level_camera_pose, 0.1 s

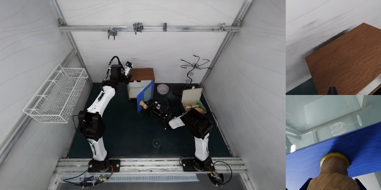R 20 738 513, -80 0 60, -22 93 -30, 54. L -99 568 676, 35 38 85, 85 25 -46, 0. Camera 883, 1 77 64, 100 -1 0
R505685378420500560478593470054 L475642419535538585585525454000

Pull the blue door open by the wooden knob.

R496689391451503587473595482014 L474649422519546587598500479000
